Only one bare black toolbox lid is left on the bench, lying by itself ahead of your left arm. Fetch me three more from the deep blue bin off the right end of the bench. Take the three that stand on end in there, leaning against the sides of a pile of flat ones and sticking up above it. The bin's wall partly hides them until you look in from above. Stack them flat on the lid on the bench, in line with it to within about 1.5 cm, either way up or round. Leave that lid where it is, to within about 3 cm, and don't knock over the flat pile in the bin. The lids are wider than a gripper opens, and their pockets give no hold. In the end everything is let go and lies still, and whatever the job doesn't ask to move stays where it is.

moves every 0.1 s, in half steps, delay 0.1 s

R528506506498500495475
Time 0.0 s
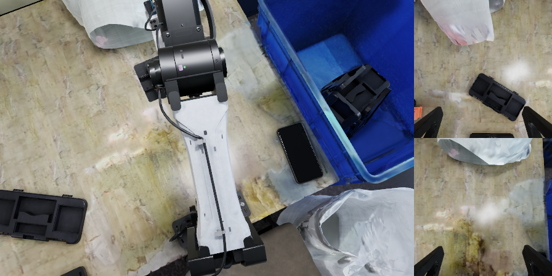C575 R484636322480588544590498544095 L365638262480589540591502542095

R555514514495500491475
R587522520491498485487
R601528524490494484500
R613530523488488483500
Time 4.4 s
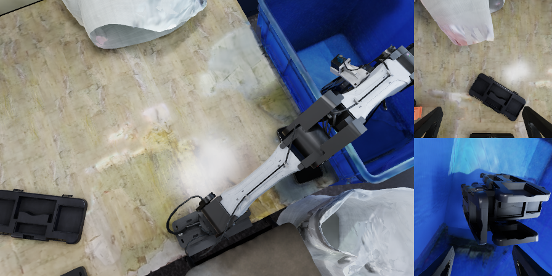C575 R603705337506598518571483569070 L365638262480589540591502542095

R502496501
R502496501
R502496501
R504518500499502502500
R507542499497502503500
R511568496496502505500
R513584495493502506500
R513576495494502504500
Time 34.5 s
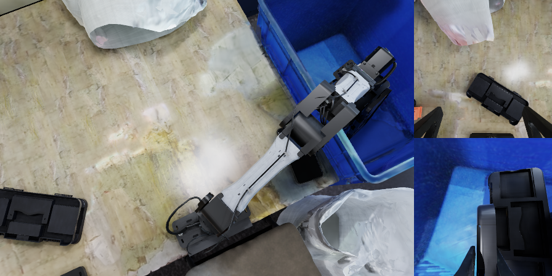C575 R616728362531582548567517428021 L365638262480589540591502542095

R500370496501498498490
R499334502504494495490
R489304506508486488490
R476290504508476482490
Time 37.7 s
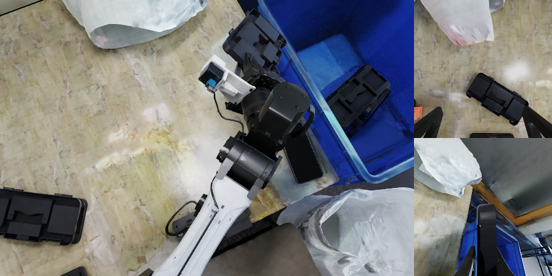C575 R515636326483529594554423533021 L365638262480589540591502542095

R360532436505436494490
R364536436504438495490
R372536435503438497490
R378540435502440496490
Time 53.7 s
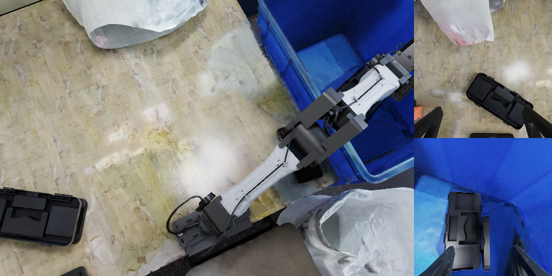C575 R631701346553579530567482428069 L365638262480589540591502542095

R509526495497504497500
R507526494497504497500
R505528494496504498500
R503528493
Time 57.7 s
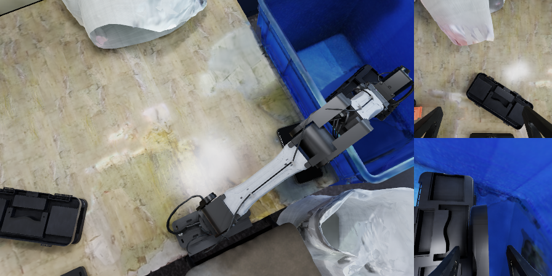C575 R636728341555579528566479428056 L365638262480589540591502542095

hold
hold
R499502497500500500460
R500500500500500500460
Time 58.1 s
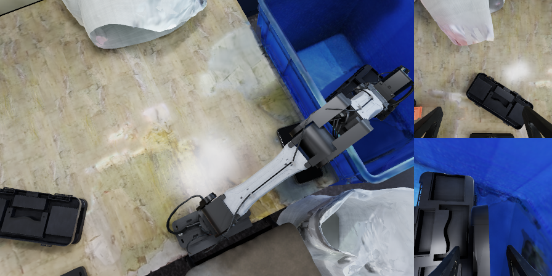C575 R636728341555579528567479428047 L365638262480589540591502542095

R500498500500500500462
R503498499500500500479
R503498499500500500480
R503498499500500500480
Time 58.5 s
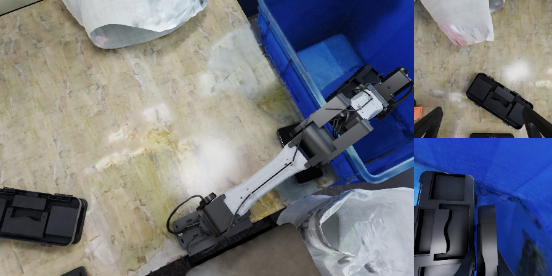C575 R635728341555579528567479428021 L365638262480589540591502542095

R502498501
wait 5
R499480502
R499466502
R498438504
R497412505
R496374505
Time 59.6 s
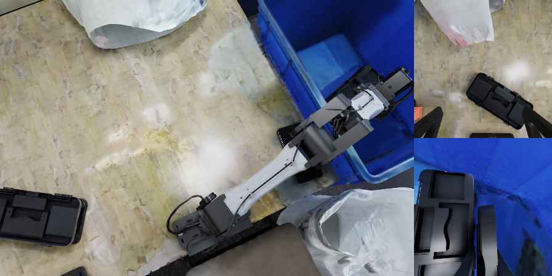C575 R635728340553580527567480429021 L365638262480589540591502542095

R495336506503498493490
R484298510505488485490
R475278511506480478490
R453284507503470475490
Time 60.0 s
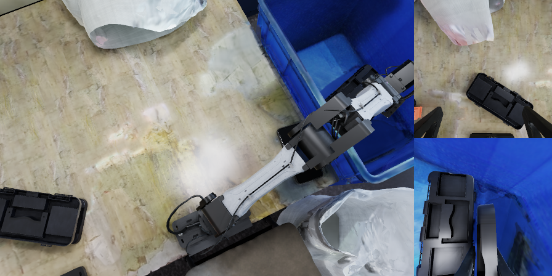C575 R633714339552581526569479430021 L365638262480589540591502542095

R427310502499462478490
R403342501497454479490
R390360505497448479490
R386368505500444476490
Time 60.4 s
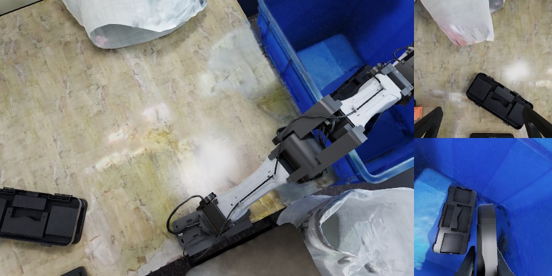C575 R624688338554576535577472443021 L365638262480589540591502542095

R386366505504444473490
R386370505505444469490
R385372507509444467490
R383380506511444466490
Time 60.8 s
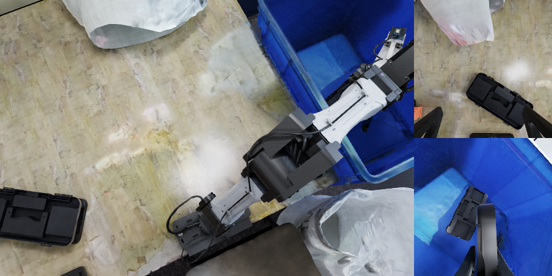C575 R607674337550573547586464464021 L365638262480589540591502542095

R381386505512444464490
R380392502515444463490
R378396503515444463490
R374402502517446464490
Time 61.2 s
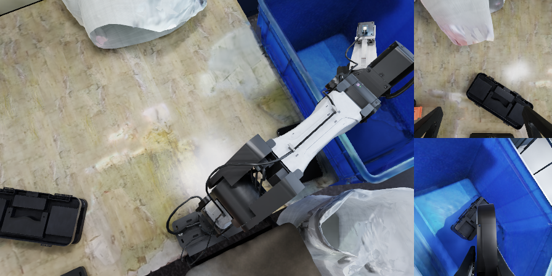C575 R590661335544566561588454486021 L365638262480589540591502542095

R373406499518446462490
R368414495518446464490
R369418493518446464490
R365426491520446465490
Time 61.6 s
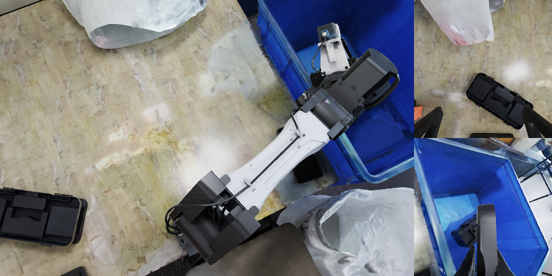C575 R571650333536556574581442504021 L365638262480589540591502542095

R363434488519444467490
R358446483520444472490
R357450481520444472490
R352462476518444475490
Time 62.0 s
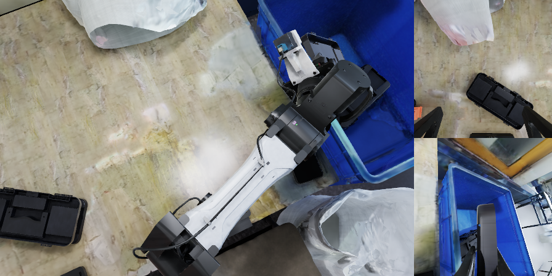C575 R553642331523545586569430518021 L365638262480589540591502542095

R349472475516442479490
R347484469515442483490
R346494467513442486490
R347506460511440490490
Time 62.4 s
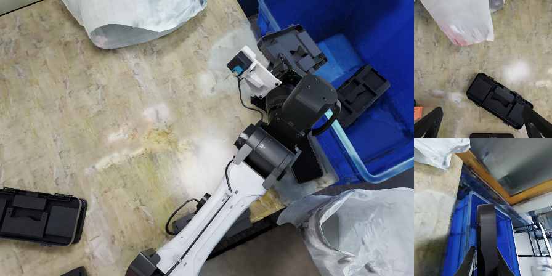C575 R531638327503538593554422530021 L365638262480589540591502542095

R350512458511440494490
R355520456510440498490
R359526453507440499490
R364528451506442501490
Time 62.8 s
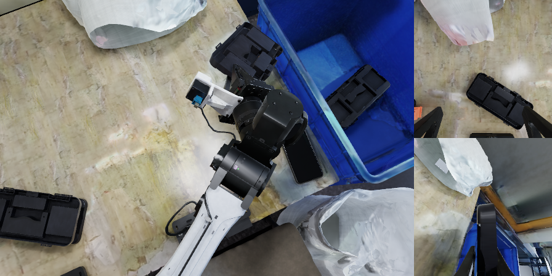C575 R509640322478534591542419540021 L365638262480589540591502542095

R369528449505442503490
R376530445505442503490
R384532447505442504490
R389534445505444504490
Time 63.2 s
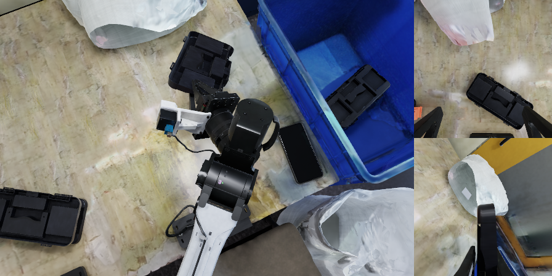C575 R490644315452532582528418549021 L365638262480589540591502542095

R392532444505444504490
R397526446507444503490
R403522449511444505490
R406520450514446504490
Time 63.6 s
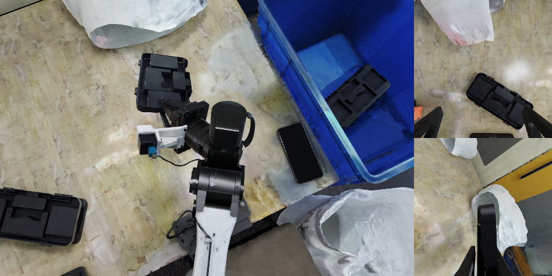C575 R473651307430533563514420558021 L365638262480589540591502542095

R408522451514444504490
R408520456515444505490
R411520459517446506490
R408522460520446505490
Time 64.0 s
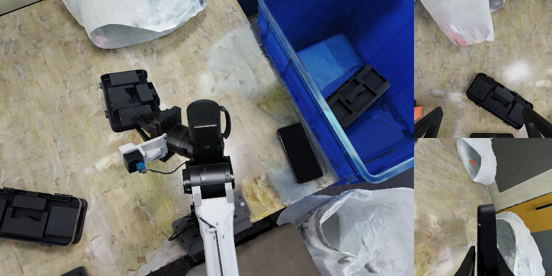C575 R459656300415532541498419559021 L365638262480589540591502542095

R407516462525448507490
R407514468532450508490
R406512475537452510490
R405508481542454513490
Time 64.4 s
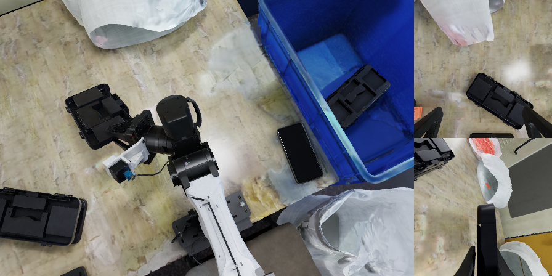C575 R444663295407531517482417553021 L365638262480589540591502542095

R404502484548456515490
R410498481551460519490
R416486477554464522490
R430474475550468525490
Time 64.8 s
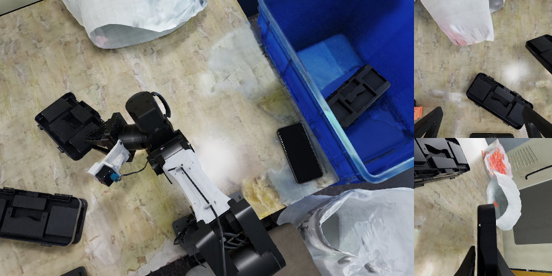C575 R429672292405530498471412538021 L365638262480589540591502542095

R440468472544472524490
R454462470537476521490
R465458466528478520490
R478460477521484516490
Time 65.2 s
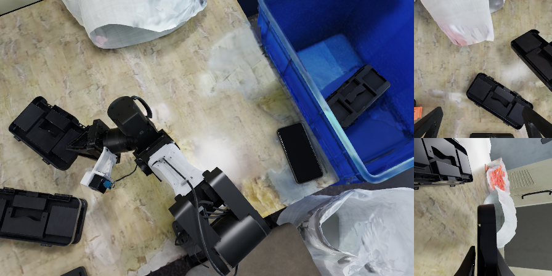C575 R421673288404526489472406520021 L365638262480589540591502542095

R488468483516490514490
R494474489510492511490
R496474489508494510490
R497476488507494508490
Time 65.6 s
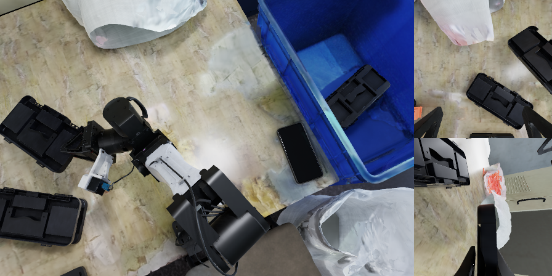C575 R419671287404524487475404515021 L365638262480589540591502542095

R497478488507494508490
R496480489506494507490
R499480493506496507490
R500484496505498504490
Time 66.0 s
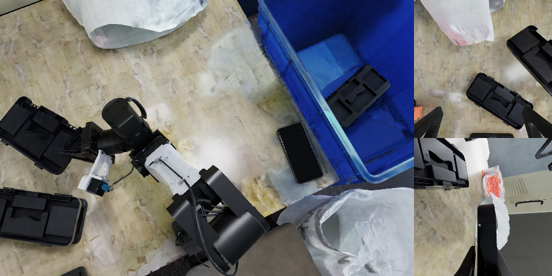C575 R419671286404522485476404513021 L365638262480589540591502542095

R501488498
R500494500
hold
hold
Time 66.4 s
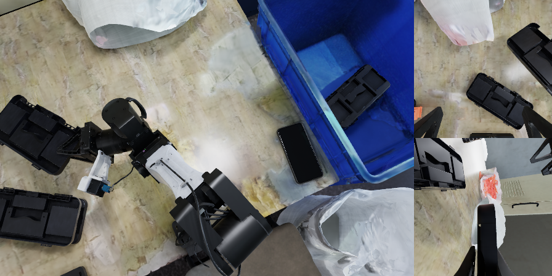C575 R419668285403520485478403511021 L365638262480589540591502542095

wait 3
R500504500
R500504500
R500504500
hold
hold
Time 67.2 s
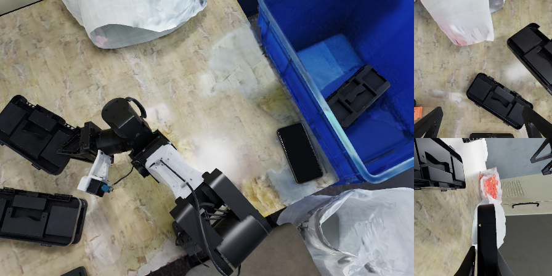C575 R419668285403521485478403511021 L365638262480589540591502542095

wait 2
R494500480500494500490
R490496460500486500490
R485494436500478500490
R483492426500474500490
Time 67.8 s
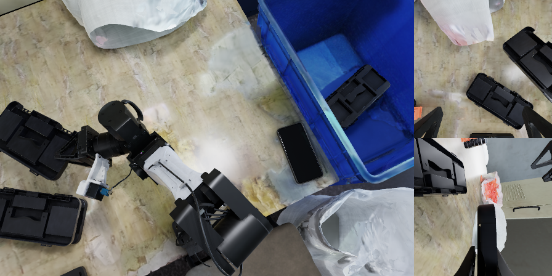C575 R418669281404521480476403510021 L365638262480589540591502542095

R483490413501470503490
R482492404501466503490
R483500402501466503490
R484504405501466503490
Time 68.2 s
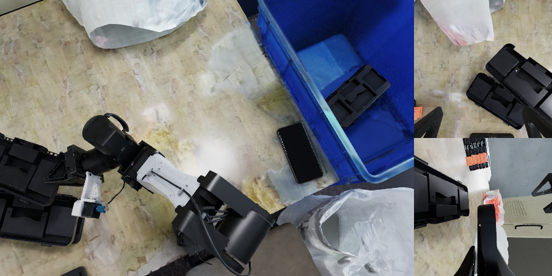C575 R414668267409521465475403506021 L365638262480589540591502542095

R485516418499472502490
R486528430499476502490
R488538448501484503490
R493544462501490503490
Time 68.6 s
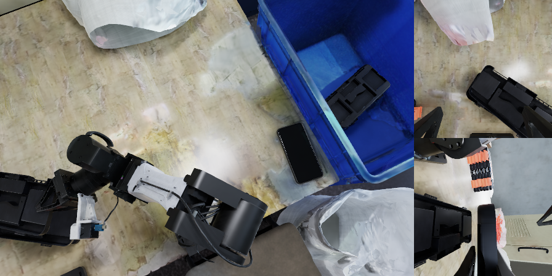C575 R411671253416522451474403502021 L365638262480589540591502542095

R498548475
R500548485
R501538494
R501528498
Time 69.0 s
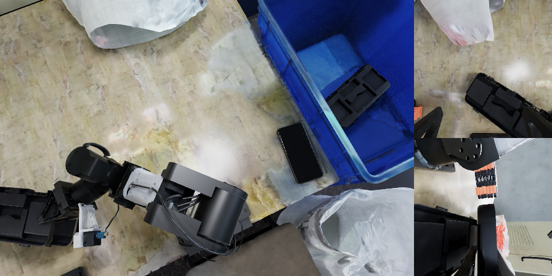C575 R410677248418522447474403500021 L365638262480589540591502542095

R502518501
R504512502
R506512501
R506514501
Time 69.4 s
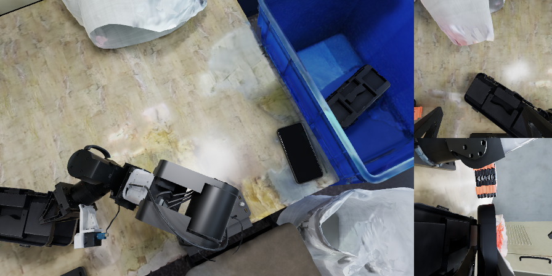C575 R410678248417520447477403499021 L365638262480589540591502542095

R506516501495502496490
R506516501495502496490
R506516501495502496490
R504510500
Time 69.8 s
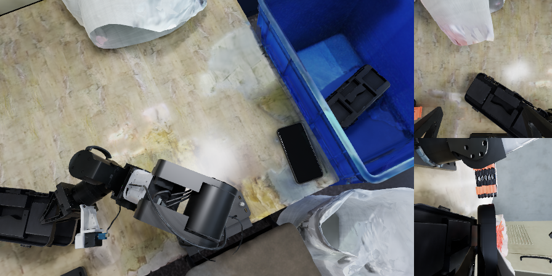C575 R410679248417520447476403500021 L365638262480589540591502542095

hold
hold
hold
hold
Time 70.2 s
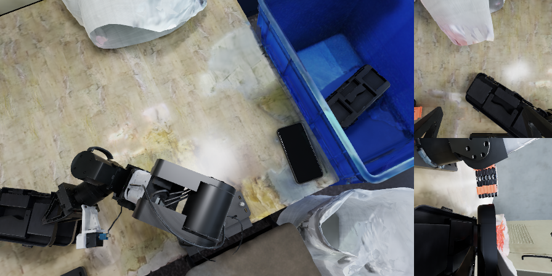C575 R411680248417520448476403501021 L365638262480589540591502542095

R499502502501500498540
R499504502501500498540
R497504501499500488540
R493506501497500477511
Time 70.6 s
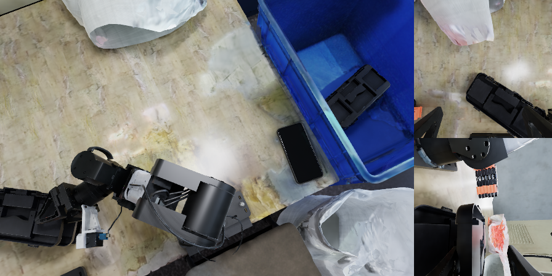C575 R411680248417521448475403502061 L365638262480589540591502542095

R490504502497500468506
R488496501499500464500
R499500497498498462500
R510512493496498456500
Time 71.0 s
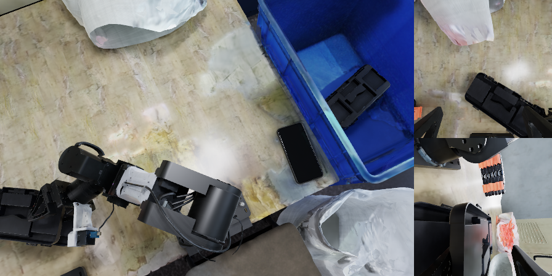C575 R408680249420530448463407503069 L365638262480589540591502542095

R531518490496498465500
R546514486497498477500
R559510485500496487500
R566510486501496494500
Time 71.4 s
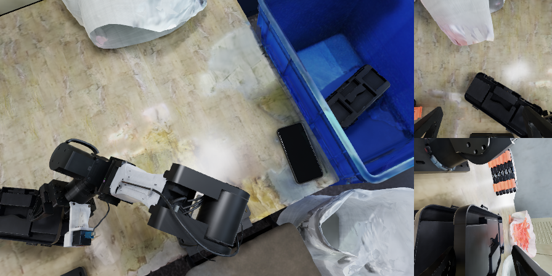C575 R410681249425540448450413505069 L365638262480589540591502542095

R568496496500504496500
R568478509499512497500
R555452519499518497500
R545442523498522495500
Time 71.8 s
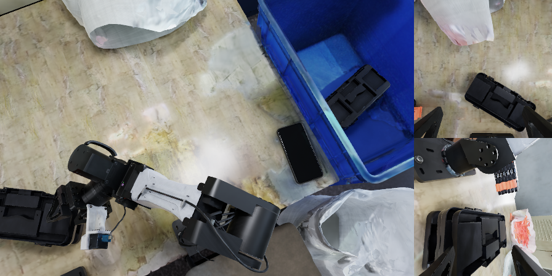C575 R419679249423540451451413505069 L365638262480589540591502542095

R531468514493516490500
R518490508492510488500
R509500504492506488500
R505500503495504491500
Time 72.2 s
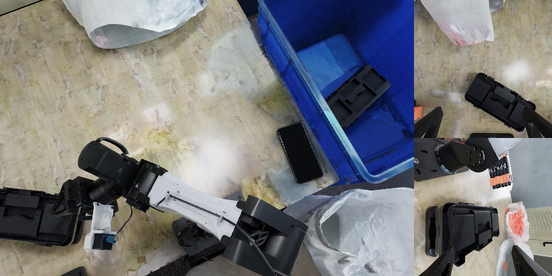C575 R424673251419541457452413509069 L365638262480589540591502542095

R503494503496502494500
R501492503
R501492503
R502496501
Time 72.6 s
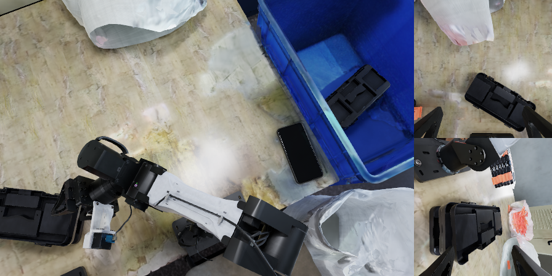C575 R424673251420542457449414510069 L365638262480589540591502542095

hold
hold
R499496497
R499496497
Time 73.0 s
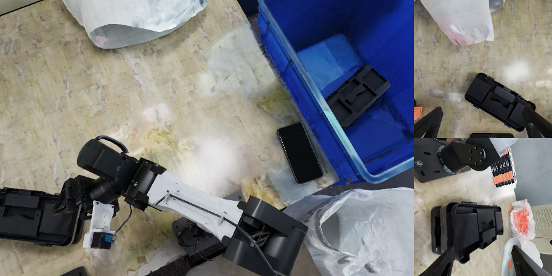C575 R424674252421543457448415511069 L365638262480589540591502542095

R499496497
R499496497
R499496497
R499496497
R499496497
R498496499
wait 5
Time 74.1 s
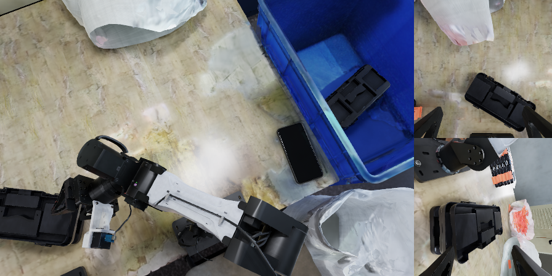C575 R424673252420543457449415511069 L365638262480589540591502542095

done
